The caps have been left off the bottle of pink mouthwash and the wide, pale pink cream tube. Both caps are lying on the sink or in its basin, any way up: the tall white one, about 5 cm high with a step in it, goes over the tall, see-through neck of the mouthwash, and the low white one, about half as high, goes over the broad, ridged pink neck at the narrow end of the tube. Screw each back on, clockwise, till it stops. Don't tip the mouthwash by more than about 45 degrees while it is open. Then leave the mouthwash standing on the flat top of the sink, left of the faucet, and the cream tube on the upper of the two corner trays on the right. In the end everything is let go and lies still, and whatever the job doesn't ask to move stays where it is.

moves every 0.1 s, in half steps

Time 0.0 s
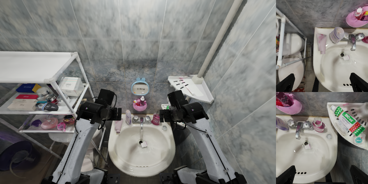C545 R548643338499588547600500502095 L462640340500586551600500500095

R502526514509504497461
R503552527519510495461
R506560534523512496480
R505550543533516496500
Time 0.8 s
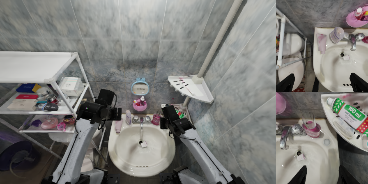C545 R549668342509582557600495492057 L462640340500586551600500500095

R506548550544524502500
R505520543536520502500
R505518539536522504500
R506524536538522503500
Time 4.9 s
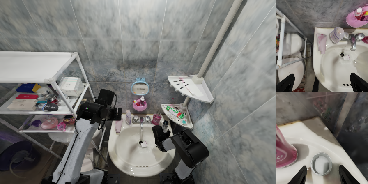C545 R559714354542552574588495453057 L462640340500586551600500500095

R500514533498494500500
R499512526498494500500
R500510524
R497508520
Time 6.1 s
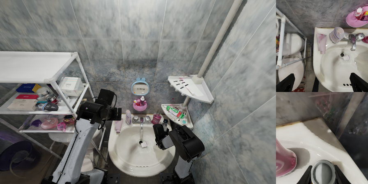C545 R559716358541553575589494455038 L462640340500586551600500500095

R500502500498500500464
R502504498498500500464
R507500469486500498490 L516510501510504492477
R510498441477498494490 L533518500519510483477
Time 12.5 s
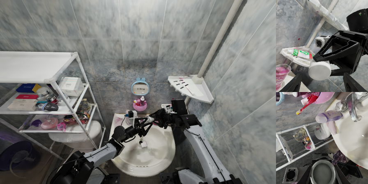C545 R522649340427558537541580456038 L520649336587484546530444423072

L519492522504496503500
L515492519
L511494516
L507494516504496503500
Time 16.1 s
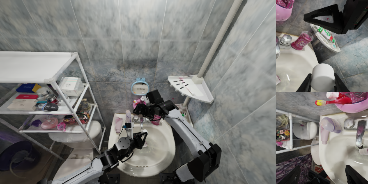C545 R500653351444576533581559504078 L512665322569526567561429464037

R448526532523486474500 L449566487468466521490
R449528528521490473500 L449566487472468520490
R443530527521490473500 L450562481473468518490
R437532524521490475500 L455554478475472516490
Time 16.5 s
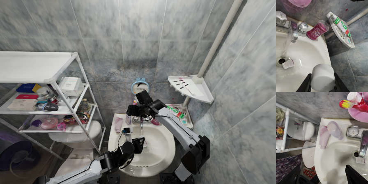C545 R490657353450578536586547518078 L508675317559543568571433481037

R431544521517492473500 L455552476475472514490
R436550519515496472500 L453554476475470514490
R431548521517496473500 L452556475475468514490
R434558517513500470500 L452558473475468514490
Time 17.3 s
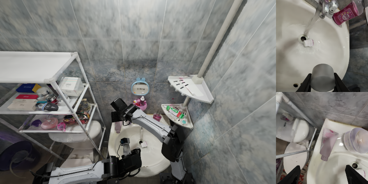C545 R467672355467584543593522529078 L501691305540567562580442511037

R484592511499530471500 L448544483486464512490
R492598511497532471500 L459528493492472509490
R499600508497532471500 L467512502499478506490
R503598507499532471500 L472502509504484503490
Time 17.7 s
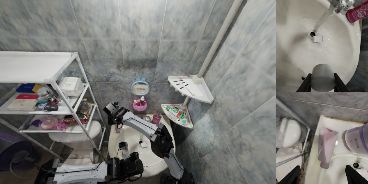C545 R462685357481587545598512518078 L498696302533573560581446522037

R510576504500526476500 L478498512506486503490
R513566504499522480500 L480496513506488503490
R515556507501518484500 L480496513506490503490
R514552511500516486500 L482498509505494505490
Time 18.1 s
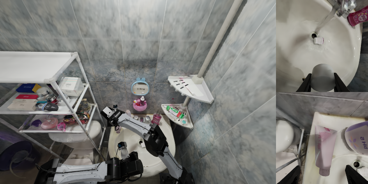C545 R461693358490588546599506511078 L496696302530572562581446524037

R513556506500514486500 L489498506504496503490
R511552506500512486500 L493500505
R509546506500510488500 L495500503
R507540505502510490500
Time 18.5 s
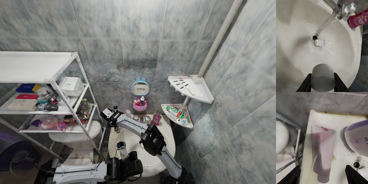C545 R462698359494588546600503508078 L495696303529572563581446524037

R508538503502508490500
R508540503502508490500
R508540503502508490500
R508538501500508490500
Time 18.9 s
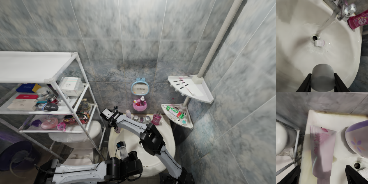C545 R462700360495588547600502507078 L495695303529572564580446525037

R508532499500508490500
R508526499499506492500
R511524498500506490500
R513524496500506490500
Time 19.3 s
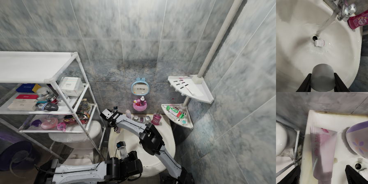C545 R461701360495588547600502506078 L495695303529572564580446525037

R513524496500506490500
R513524494500504490500
R511518494499502494500
R509510495
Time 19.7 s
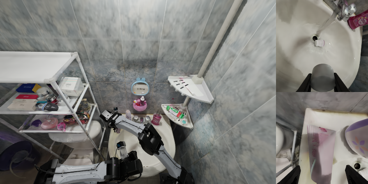C545 R462703360499588548600499505078 L495695303529572564581446525037

R507506497
R505504497
hold
hold
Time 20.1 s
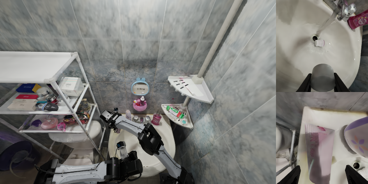C545 R463704360500588547600498504078 L495695303529572564581446524037

hold
R500496502
R498494502
R498494502
R498492502
R498492502
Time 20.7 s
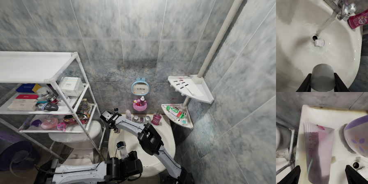C545 R463705359501588547600497504078 L495695303529572563581446525037

R486518512501504504500
R476544522503508507500
R476548522503508507500
R484558522500506502500
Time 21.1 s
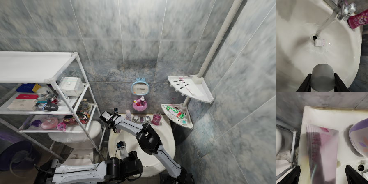C545 R461709361500588548600499502078 L495695303529572563581446524037

R495552519
R494540521
R493532519
R497528518
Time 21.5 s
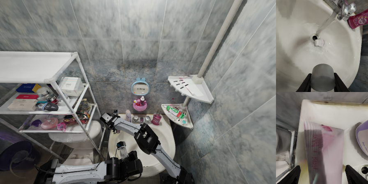C545 R460713362500588548600499502078 L495695303529572563581446524037

R501528518498502500500
R504526515
R504526513
R501520508
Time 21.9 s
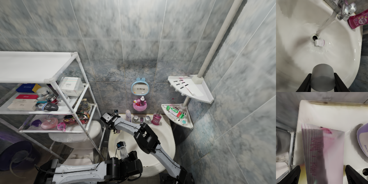C545 R460715363500588548600499501078 L495695303529572563581446525037

R499516508
R499514508
R499516506
R501516504498500498460
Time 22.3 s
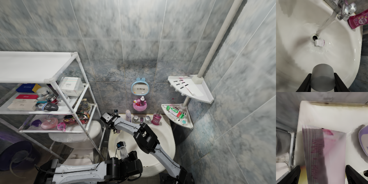C545 R460716364500588548600499501069 L495695303529572563581446525037

R504510503498500498460
R502506500498500498460
R502506500498500498460
R502506500498500500460
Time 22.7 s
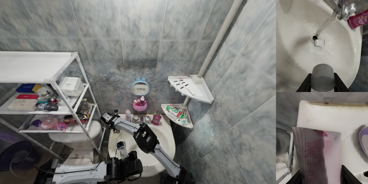C545 R460716364501588547600499501060 L495695303529572563581446525037

R499492480
R495478461
R495460438
R498444420496502501490
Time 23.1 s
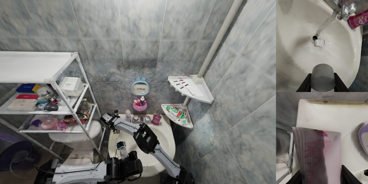C545 R460716362501588547600499500060 L495695303529572563581446525037

R494426406495502503490
R496410406492504509490
R503394413491510517490
R508382420490514521490
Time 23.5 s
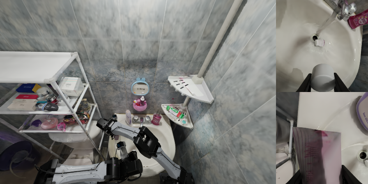C545 R460711348502591541600498500060 L495695303529572563581446525037

R508400444495512517490
R511408449486518522490
R516420446477522524490
R520426455469526529490 L502482500504500501490
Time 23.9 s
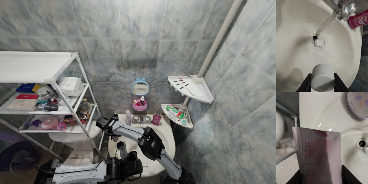C545 R461703341498594534600505492060 L495695303529572563581446525037

R522424465466528533490 L502462502510500502490
R540426479462530530490 L501442504513502504490
R560432484459530527490 L503426507518502503490
R577442475460524517490 L499428508518500503490
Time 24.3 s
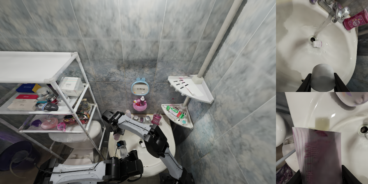C545 R467698342491598517596513475060 L496689303529570566581445522037

R586448462464516510490 L493438507517500505490
R587454454467510504490 L488446508515500507490
R588458450471506501490 L488446508515500505490
R588460448476502500490 L491444507515500505490
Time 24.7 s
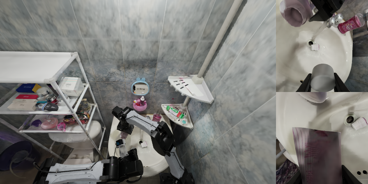C545 R479697340492600503594508466060 L495684304529567569582446519037

R586464450478498498490 L493444505515500505490
R564462458486496500490 L493454505513500504490
R552464460488496500490 L493460507511500504490
R546466459490494500490 L491466507511500504490
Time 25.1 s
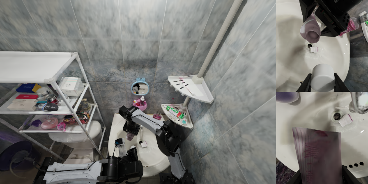C545 R491697336496600493593501464060 L494678304528564571583446516037

R546468459490494498490 L493464505512500502490
R543466463492496499490 L495464503510500502490
R536466466494496501490 L497466504510500502490
R532466467494498501490 L497468504508500501490
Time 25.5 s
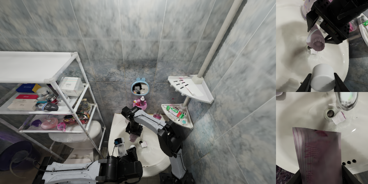C545 R496698333499599489594497465060 L494676304528563573583446514037

R530466469 L497472504508500501490
R528468470496498501490 L497472504508500501490
R528468470 L499472504508500499490
R528468470496498501490 L499470504508500499490
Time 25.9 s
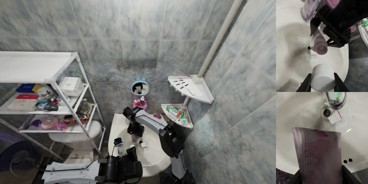C545 R499698332500599488594496466060 L493675304527562573583447514037

R523468474 L499472504508500499490
R516466476 L500474502506500499490
R512468476 L502478502506500499490
R510468475 L502478502
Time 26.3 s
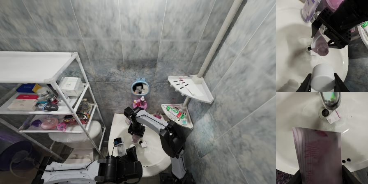C545 R500698332500599487594495466060 L493674304527562574584447514037

R510468475 L502478502
R510468475 L502478502
R510470479 L502482502
R504480487 L499490504
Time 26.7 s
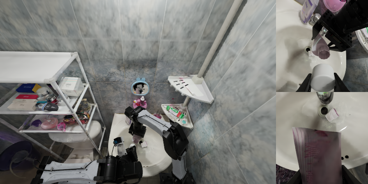C545 R501694329499599487594497466060 L494672304528560575583445512037

R503494492 L498498502
R501504496
R500504500
hold
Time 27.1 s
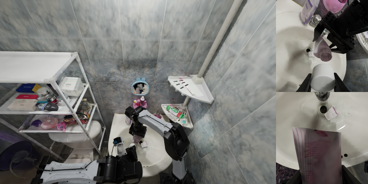C545 R502693329499599486594496466060 L493671305528559576583446512037

R500504502
R498504502
R498504502
R500504502
R500502502
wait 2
L519500509501496492490
L537500519501492482490
L542508526501490482490
L538522529500488488490
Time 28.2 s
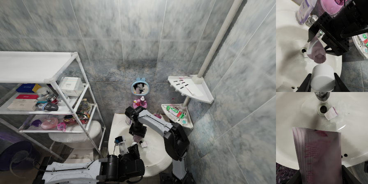C545 R502693329499599486594496466060 L497671307529557577579440515037

L522528524497490491490
L512528522495490491490
L505526519496492489490
L504522515494492489490
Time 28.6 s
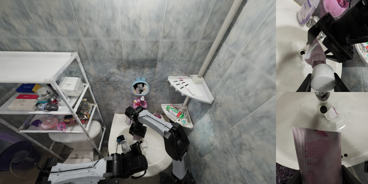C545 R502693329499599486594496466060 L499674311525556579577439520037

L507522509493496491490
L507518507493496491490
L509520506493498491490
L509522506493498491490
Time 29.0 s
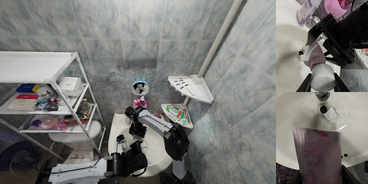C545 R502693329499599486594496466060 L499674312525556579574436522037

L511522508492498488490
L512522510492496488490
L508524510493496491490
L505528509493496495490
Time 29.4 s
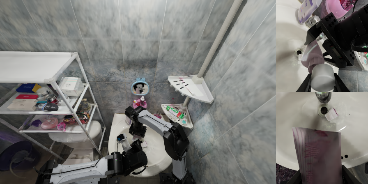C545 R502694329499599487594497466060 L500676314526556579571433524037

L498530510492496497490
R501498494 L499528508494496497490
R500498490 L501522504494498497490
R500496488 L503516505
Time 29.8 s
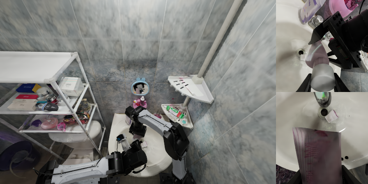C545 R502694330499599488594497466060 L499678315524557578571435526037

R500496490 L505512505497498495490
R500498490 L506510503
R497498491 L505508505
R498498498 L503504505
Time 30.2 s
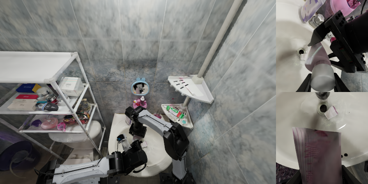C545 R502694328498599484594496466060 L499679315524558578571435527037

R501498504
R503500509
R503500509
R501500508
R501500508
R501500508
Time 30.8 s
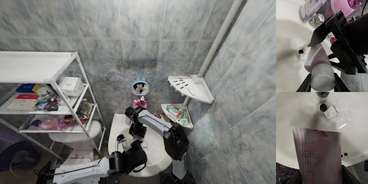C545 R502694328498599484594496466060 L499680315524558577570434528037

R501500508
R499500506
R499500506
R497498506
R499498506 L503502505496490487508
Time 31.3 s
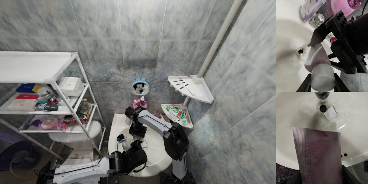C545 R502694328499599485594496466060 L499679315525558577569434528037

R497498504 L507506509492482474500
R497498504 L508510514490474464500
L511512516489470458500
L514512515488470453500
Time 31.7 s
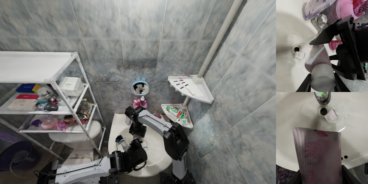C545 R502694330500599488594496466060 L500681317524557578554425538037

R499498494 L516512515486470453500
R496498487493498503490 L512512510497498491500
R493496483491498503490 L511510504509526530500
R492496478489498502490 L510508500518548562500
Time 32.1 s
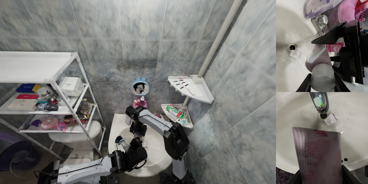C545 R503694332500600490594497465060 L501681319524556579550423539037

R492496476489498502490 L508508499522562581500
R492498476489498502490 L508510499525568592500
R492498476489498502490 L509510497526572596500
R492498476489498502490 L509510497528574598500
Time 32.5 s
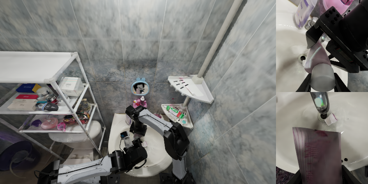C545 R503694332500600491594497466060 L501681319524556580584447512037

R494498477489498502490 L509510497527574600500
R494498477489498502490 L509510497527574602500
R492500476489498502490 L507510497527574602500
R492498476489498502490 L507510497527576602500
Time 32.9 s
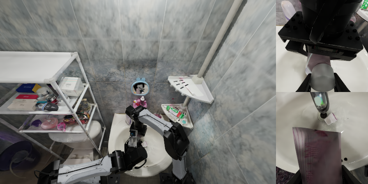C545 R503694332500599490594496466060 L501681319524555580597491477037

R494498479491500503490 L507510497527574602500
R495500483491500503490 L507510497527574600500
R496502487 L507510497527574600500
R498502489 L507510497532582609500
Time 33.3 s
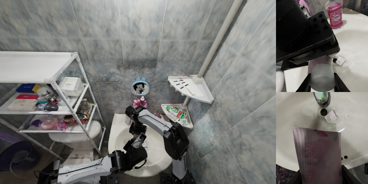C545 R502693330499599488594497466060 L501681319524556579576540449037

R499500492 L509508497534588620500
R499500492 L509508497537594628500
R501500492 L509508497538598632500
R501500492 L509508497539600637500
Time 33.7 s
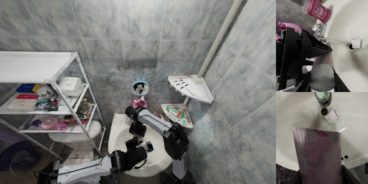C545 R502694330499599487594497466060 L501681319524556579515579440037

R501500492 L511508498539600637500
R501500492 L511508498541602639500
R503500492 L511508498540604641500
R506500491 L508506499544606646508
